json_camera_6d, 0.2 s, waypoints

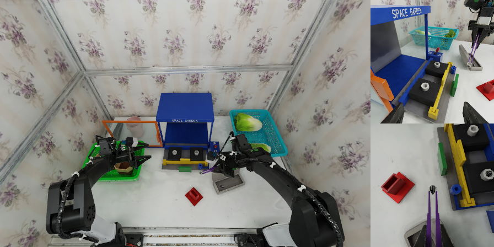R 143 219 759, -60 43 67, 18 -75 64, 14. L -189 136 783, 94 -15 32, 33 70 -64, 70. Camera 860, -3 -66 -75
{"right": {"position": [0.143, 0.219, 0.759], "rotation": [-0.777, -0.504, -0.378, 0.179, -0.751, 0.636], "gripper": 0.014}, "left": {"position": [-0.189, 0.136, 0.783], "rotation": [0.125, -0.700, -0.703, 0.329, 0.698, -0.636], "gripper": 0.070}}

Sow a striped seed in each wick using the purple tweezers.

{"right": {"position": [0.109, 0.192, 0.781], "rotation": [-0.636, -0.605, -0.479, 0.205, -0.731, 0.651], "gripper": 0.012}, "left": {"position": [-0.189, 0.137, 0.783], "rotation": [0.124, -0.700, -0.703, 0.328, 0.697, -0.637], "gripper": 0.071}}
